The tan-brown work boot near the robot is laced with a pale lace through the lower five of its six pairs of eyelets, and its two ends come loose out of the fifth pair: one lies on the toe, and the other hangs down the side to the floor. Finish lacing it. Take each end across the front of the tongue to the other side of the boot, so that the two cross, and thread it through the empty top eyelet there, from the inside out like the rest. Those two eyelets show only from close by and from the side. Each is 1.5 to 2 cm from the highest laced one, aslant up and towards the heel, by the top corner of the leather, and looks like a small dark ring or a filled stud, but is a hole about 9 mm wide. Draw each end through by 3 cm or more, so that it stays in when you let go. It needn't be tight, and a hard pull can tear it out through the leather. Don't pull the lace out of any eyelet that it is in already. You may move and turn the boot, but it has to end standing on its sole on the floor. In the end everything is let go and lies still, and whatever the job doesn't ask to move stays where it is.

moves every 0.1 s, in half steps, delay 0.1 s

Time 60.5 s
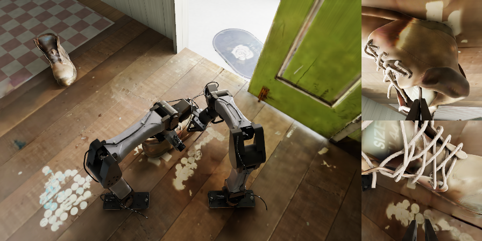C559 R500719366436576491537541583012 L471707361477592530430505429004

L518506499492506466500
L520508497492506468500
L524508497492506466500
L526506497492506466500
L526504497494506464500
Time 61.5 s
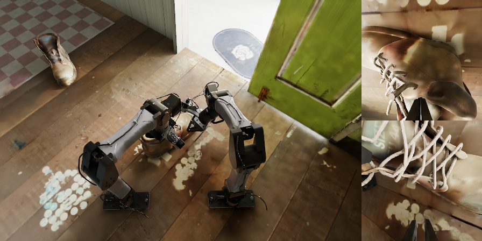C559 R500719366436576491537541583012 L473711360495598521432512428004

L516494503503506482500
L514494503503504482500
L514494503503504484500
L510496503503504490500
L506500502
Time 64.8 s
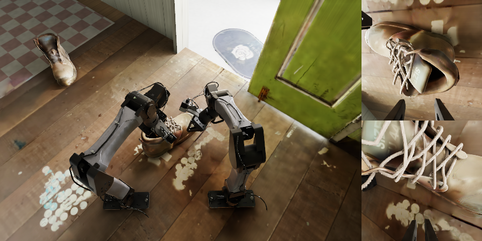C559 R500719366436576491537541583012 L467695358503597523431519430039

hold
hold
hold
hold
hold
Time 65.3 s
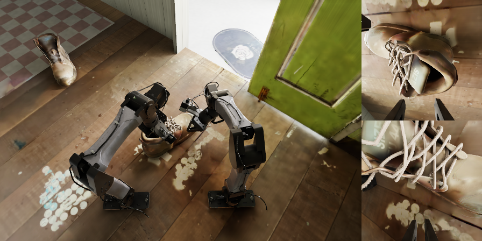C559 R500719366436576491537541583012 L467695358504598522431518430039

hold
hold
hold
hold
hold
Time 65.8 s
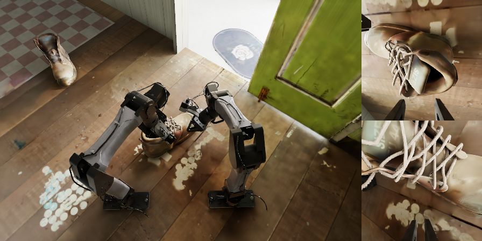C559 R500719366436576491537541583012 L467695358504598522431518430039

hold
hold
hold
hold
hold
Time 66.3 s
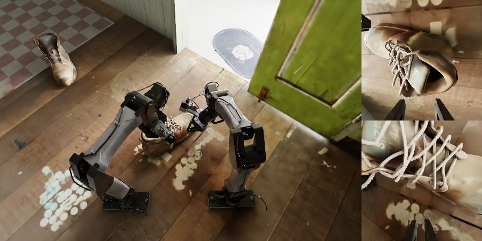C559 R500719366436576491537541583012 L467695358504598522431518430039

done
